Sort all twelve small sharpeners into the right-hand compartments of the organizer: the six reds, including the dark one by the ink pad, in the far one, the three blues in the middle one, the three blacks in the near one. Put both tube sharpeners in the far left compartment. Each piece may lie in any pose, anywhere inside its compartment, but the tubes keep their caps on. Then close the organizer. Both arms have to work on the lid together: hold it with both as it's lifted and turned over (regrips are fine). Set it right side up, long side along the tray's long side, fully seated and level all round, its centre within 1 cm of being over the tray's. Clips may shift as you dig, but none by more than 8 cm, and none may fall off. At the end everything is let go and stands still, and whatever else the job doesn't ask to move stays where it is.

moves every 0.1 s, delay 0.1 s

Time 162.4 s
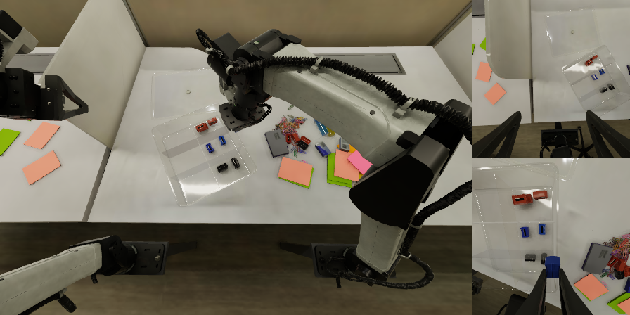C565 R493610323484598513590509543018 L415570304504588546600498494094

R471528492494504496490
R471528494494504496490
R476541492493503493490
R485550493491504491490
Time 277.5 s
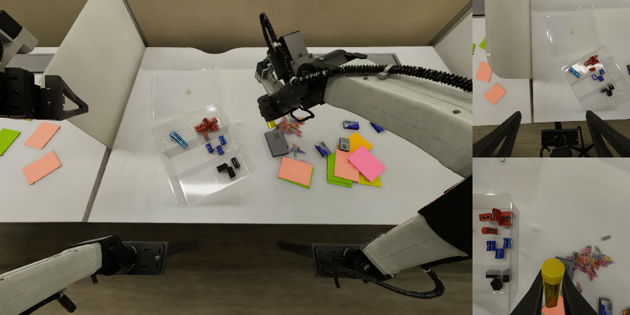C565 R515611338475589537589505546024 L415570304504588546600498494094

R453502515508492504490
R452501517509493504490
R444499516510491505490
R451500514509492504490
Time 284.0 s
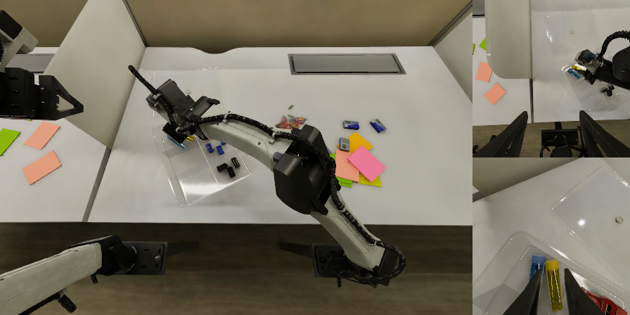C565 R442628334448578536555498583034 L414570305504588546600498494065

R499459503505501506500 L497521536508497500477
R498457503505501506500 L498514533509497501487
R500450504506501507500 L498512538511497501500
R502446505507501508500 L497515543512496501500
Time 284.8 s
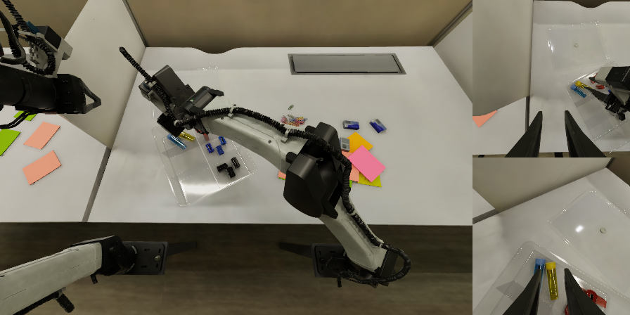C565 R442616335444572540555497583034 L414584321503583556600498497032

R529475532505510507500 L495516548514495502500
R534475539506512508500 L496515546514495502500
R536473543506513509500 L495514546515495501500
R527472533506511509500 L496509536512495501500
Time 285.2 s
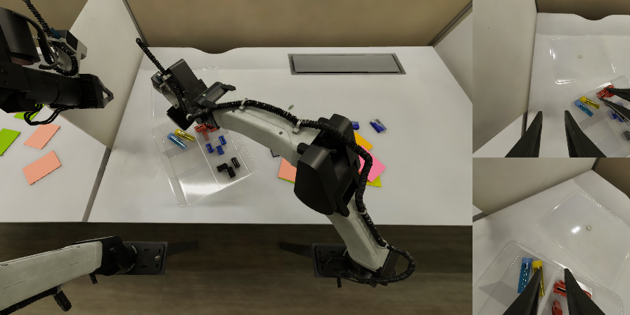C565 R449616343445570545561497579034 L413592333501577564600499500032

R525471532506511510500 L496510536512495501500
R527473532506511510500 L496510538512495501500
R531474536506512510500 L496516542512495501500
R525474529506510509500 L497515533509496501500
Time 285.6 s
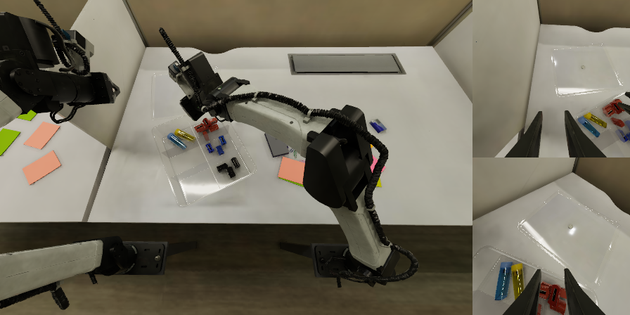C565 R457615352447567552568497573034 L413596342498571570600499503032

R529476533506511509500 L497514535510496501500
R530478533506511509500 L497513539512496501500
R533480536506512509500 L497517545513495501500
R526479529506510508500 L497516534510496501500
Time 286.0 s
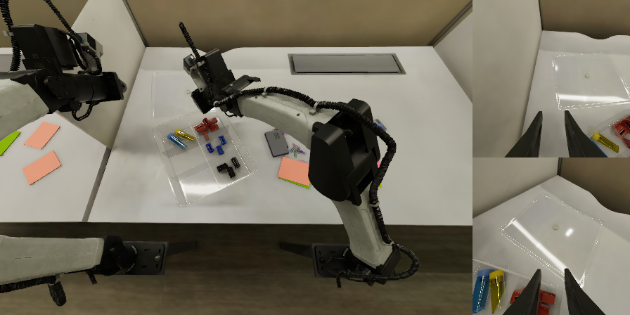C565 R464616361449564558574498567034 L412602352496566575600499505032

R528482530506510508500 L497515535511496501500
R528488531505509508500 L497513538512496501500
R532493534505510508500 L497517546513495501500
R526493528504508507500 L498514537510496501500
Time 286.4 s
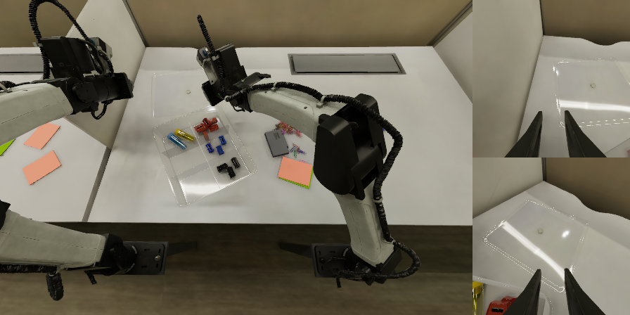C565 R472615369451560564579499561034 L411610361494562578600500508032

R527502529503509506500 L497510538512496501500
R527511528502509506500 L496502543515495501500
R526517528501508505500 L496503547515495501500
R524531526499508504500 L498511542512496501500
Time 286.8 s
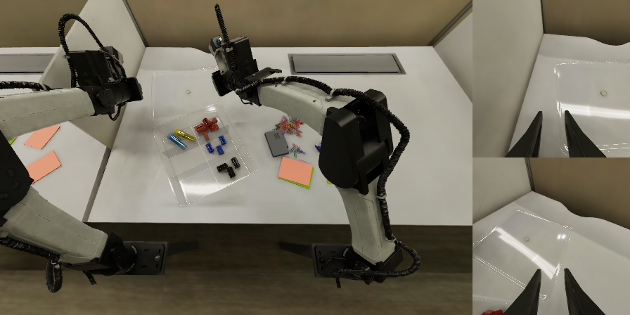C565 R479612378453554570583501555034 L411619370492559580600500510032

R522540522497507502500 L498512534509496501500
R516537516496505502500 L498507527508497501500
R510532511497504501500 L499505521507497501500
R505525508498503501500 L499504516505498501500
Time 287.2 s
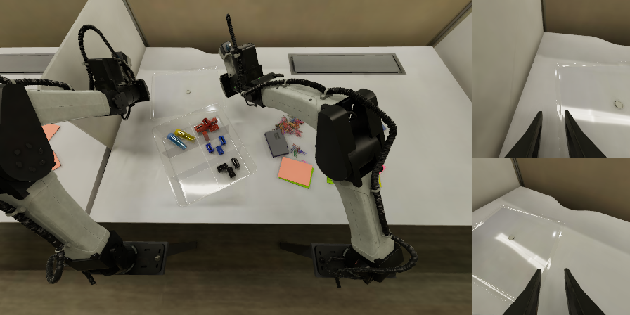C565 R485621383457556571586502551034 L410627376491558581599500512032

R504522507498502501500 L500505514504498500500
R504521507498502501500 L499506513503498500500
R504517507499502502500 L500504512504498500500
R504515507499502502500 L500503512504498501500
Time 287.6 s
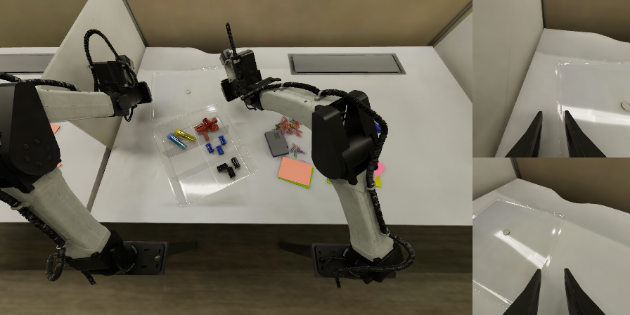C565 R485626383458558570586502551034 L410631377491559581599500512032

R503513507499502502500 L500503512504498501500
R503515507499502502500 L500504511503498501500
R504516507499502502500 L500505511503498500500
R503513507499502502500 L500503511503498500500
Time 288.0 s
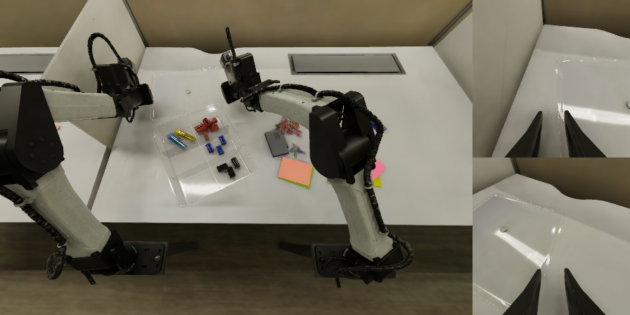C565 R485629383458560569586502551034 L410633377490560580599500512032

R503509508500502502500 L500500511504498500500
R503506508500502503500 L500498511504499501500
R503504508500502503500 L500496511504499501500
R503504508501502503500 L500496511504499501500
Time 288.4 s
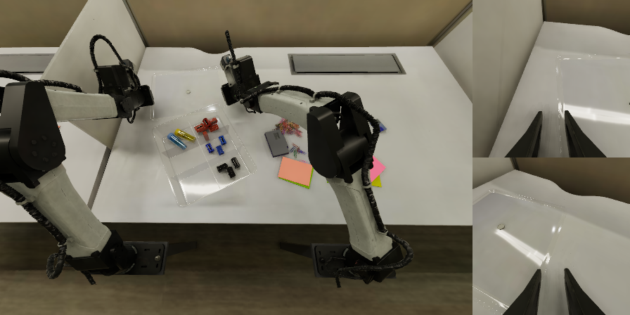C565 R485631383459560568586502551034 L410635377490560579599500512032

R503504508501502503500 L500496511504499501500
R503504507500502503500 L500497510504499501500
R503505507500502503500 L500497510504498501500
R504505507500502502500 L500498509504498500500
R504505507500502502500 L500497508503499500500
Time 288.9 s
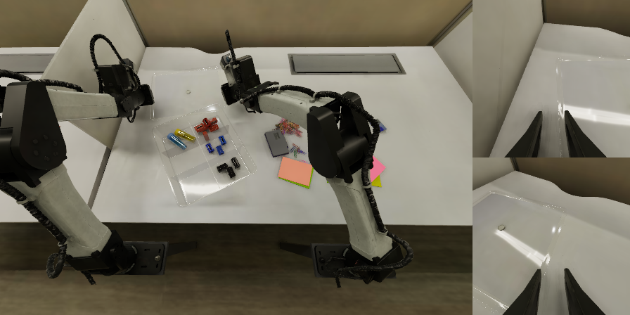C565 R485631383459560568586502551034 L410634378490560580599500512032

R504505507500502502500 L499497508503499500500
R504505507500502502500 L500497507503499500500
R504505507500502502500 L499498506503499500500
R504505506500502502500 L500499506
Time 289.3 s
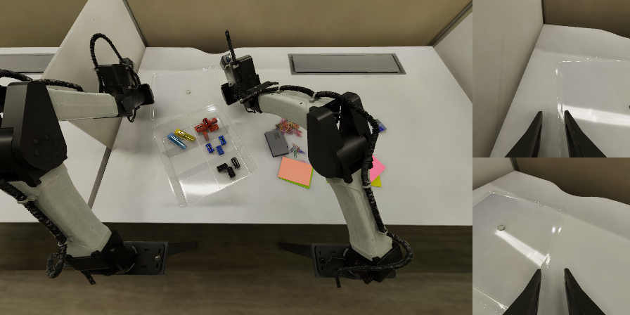C565 R485631383459560569586502550034 L410634378490559580599500512032

R503503505 L499499506
R501500503 L500499506
R499497502 L500499506
R499497502 L500499506
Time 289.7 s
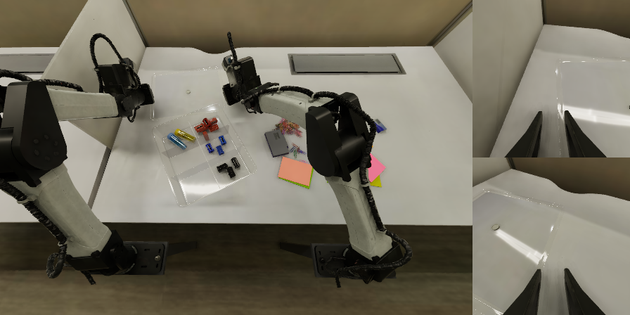C565 R486633384459560569587503549034 L410634378490559580599500512032

R499497502 L500499506
R499497502 L500499506
R499498502 L499499505
R499498501 L500498504
R499499501 L500497503
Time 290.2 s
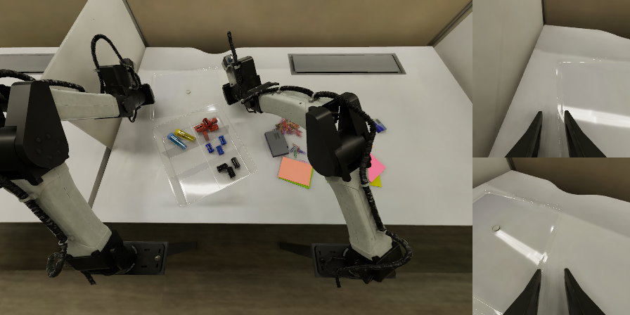C565 R486632384459560569587503549034 L410635379490558581599500513032

L500497502
L500498502
L500498501
L500498501
L500498501
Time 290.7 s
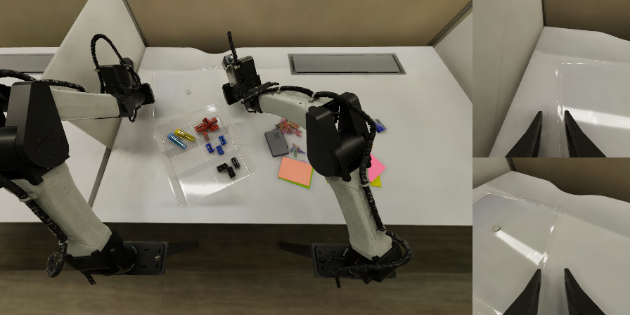C565 R486632384459560569587503549034 L410634380490558581599500513032

L500498501
L500498501
L500498501
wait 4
L503505503499500500500
L505510506499501500500
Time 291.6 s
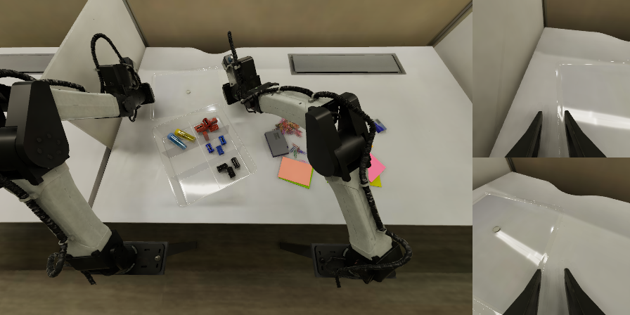C565 R486632385459559569587503549034 L410634380489557581599500513032

L505511505
L504515502497501500500
L503515501497501500500
L502513502
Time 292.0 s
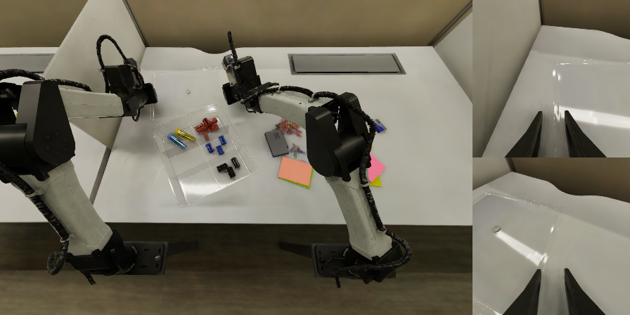C565 R486632385459559569587503549034 L412636382490558581599500513032

L502513501
L501513499497500500500
L500511499
L500509499
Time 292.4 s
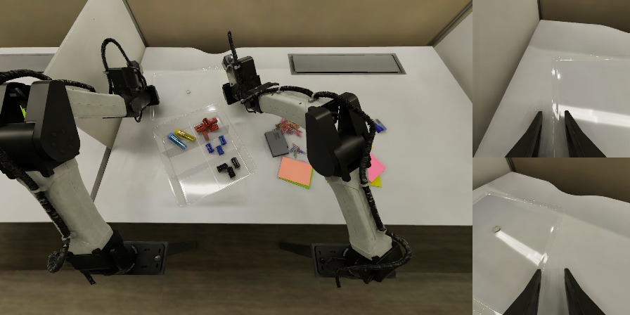C565 R486632385459559569587503549034 L412640382490559580599500512032

L500510499497500500500
L500509499
L500507498
L500507497
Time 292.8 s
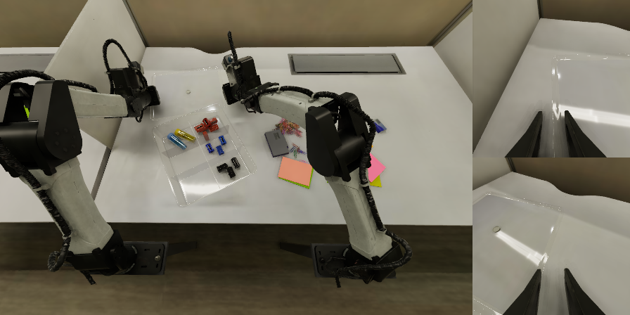C565 R486632385459559569587503549034 L412641383490559580599500512032

L500507496
L500507496
L500507496
L500507496
L500507496
L500507497
L500507496
L500506497
L500505497
L500505497
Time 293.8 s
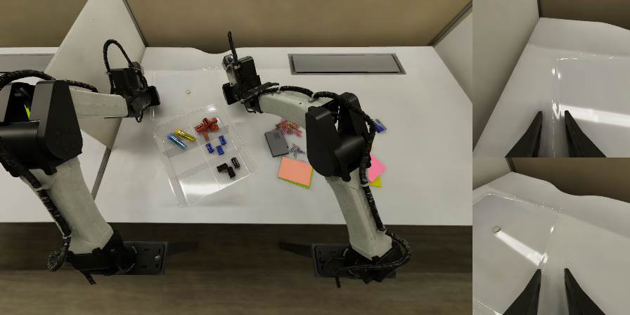C565 R486632385459559569587503549034 L412641383490559580599500512032

L500505497
L500505497
L500505497
L500505497
L500505497
L500505497
L500505497
L500505497
L500505497498500500468
L500504497498500500468
L500504497499500500489
L500504497
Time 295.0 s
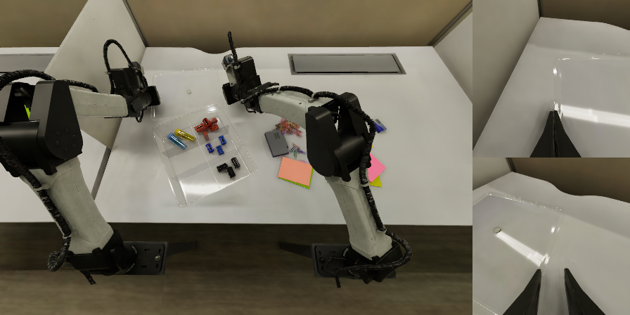C565 R486632385459559569587503549034 L412641383490559580599500513001

L500505497
L500505497
L498502492499497500500
L497501488499494500500
L497499479500488501500
L496497472500484501500
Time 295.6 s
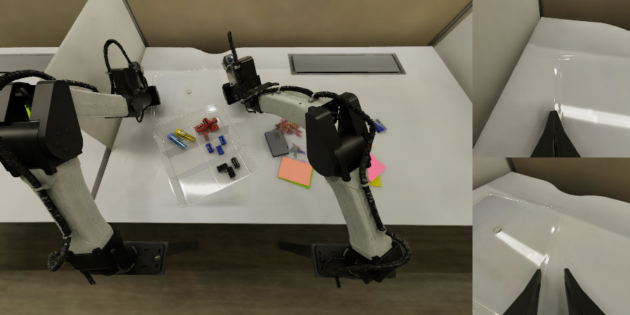C565 R486632385459559569587503549034 L412641383489559580599499515001

L496497472499485501500
L495497474499485501500
L494497475499486501500
L494497474498486501500
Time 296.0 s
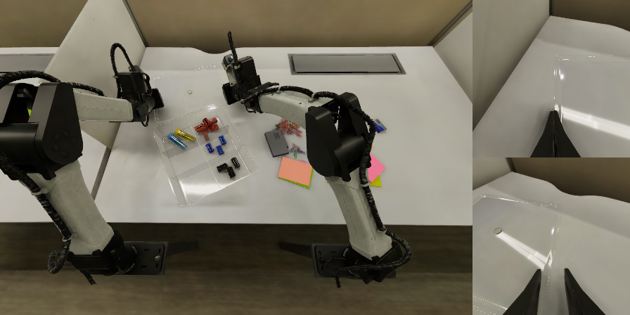C565 R486632385459559569587503549034 L414641379480559579597498526001

L494497475498487502500
L493497478498489502500
L493497478498490502500
L493497478498491502500
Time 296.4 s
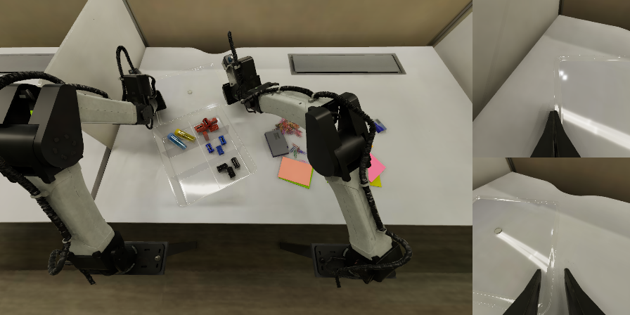C565 R486632385459559569587503549034 L415641376473558577594498535001

L494497477498490502500
L495497478497491502500
L495497481497493502500
L494497483497495502500
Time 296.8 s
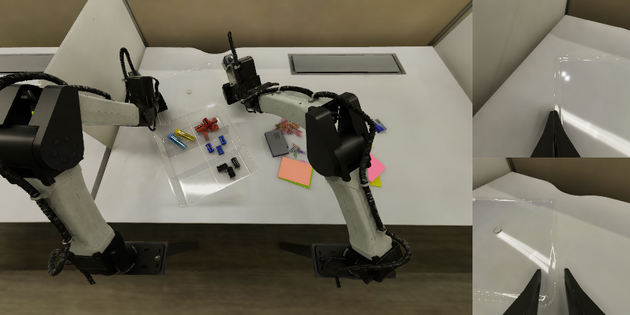C565 R486632385459559569587503549034 L415641374468558575591498541001

L493497484497496502500
L493497485497497502500
L493497485497497502500
L493497485497498503500
L493497485497498503500
L493497485497497502500
L493497485497497502500
L494497485497498502500
L494497485497498502500
L493497485497498502500
L494497485497498502500
L494497486497498502500
R504505503500501500500 L494497486497498502500
R507510506499502500500 L494497486497498502500
R507510507 L494497486497498502500
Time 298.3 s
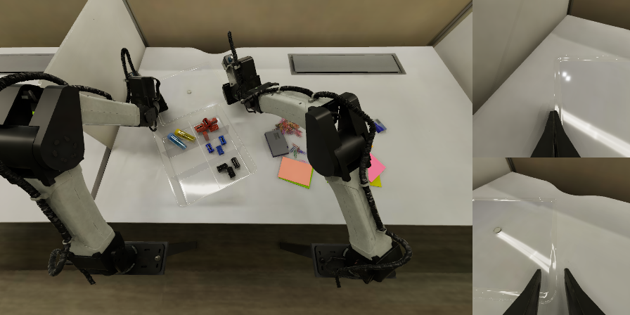C565 R486632385459559569587503549033 L415641373467558574591498542000

R508512506 L494497486497498502500
R507512504499501500500 L494497488497498502500
R504510503499501500500 L495497492498499502500
R502511502 L496498496498499503500
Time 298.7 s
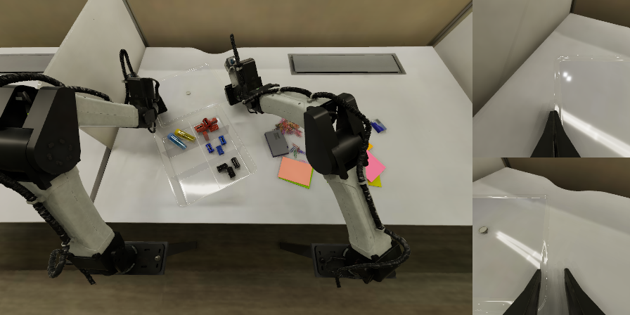C565 R488636386460560569588503547033 L415641371466559573590498544001

R501511502499501499500 L497498497499500503500
R501508502 L496498498
R501507501 L497498498
R502510500498500500500 L497498498
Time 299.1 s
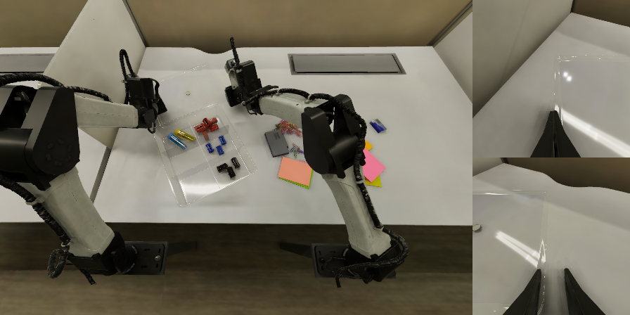C565 R488638387461561569588503547033 L415641370466559573590498544001

R502510500 L497498498
R502509500 L497498498
R502509499 L497498498
R503509499 L497498498
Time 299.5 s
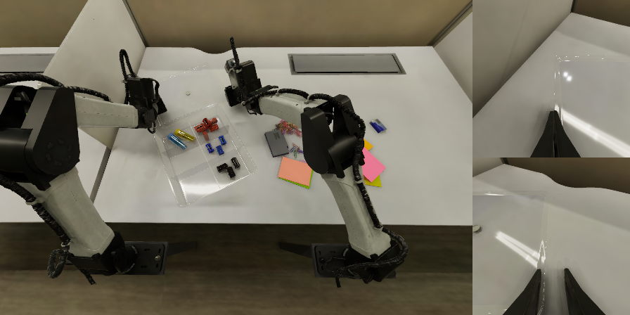C565 R488638387461560569588503547033 L415641370466559573590498544001

R503509499 L497498499
R503509499 L498498499
R503509499
R503508499
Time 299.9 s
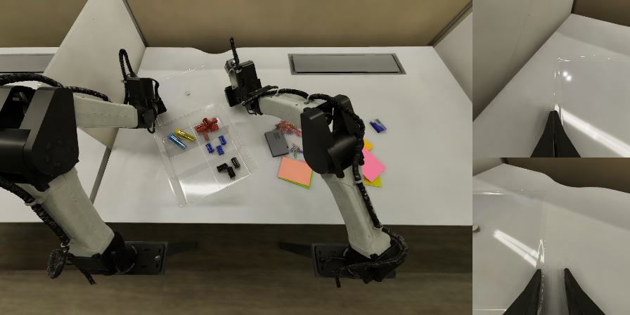C565 R488638387461561569588503547033 L414640370465559573590499544001

R503508499
R503508499
R503508499
R503508499
R503507499
R503508499
R503508499
R503508499
R503507499
R502510497
R501512495497500498500
R500514493497500498500
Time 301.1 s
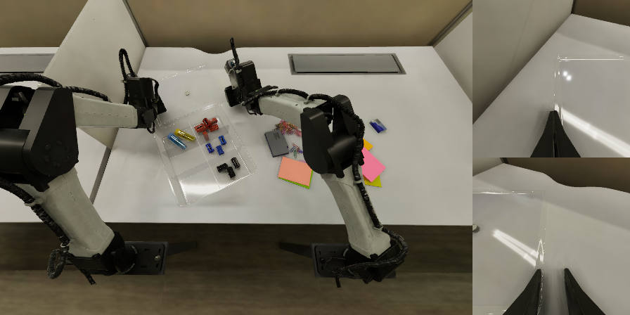C565 R488638387461561569588503547033 L414640370464559573590500544001

R500514493497500498500
R500514493497500498500
R501514493497500498500
R501514493497500498500
R501514493497500498500
R501514493497500498500
R502514493497500498500
R502514494497500498500
R503514494497500498500
R502514494497500498500
R502514494497500498500
R502514494497500498500
R502514494497500498500
R502514494497500498500
R496509495498500499475
R490503495500500500475
R492503496500501499478
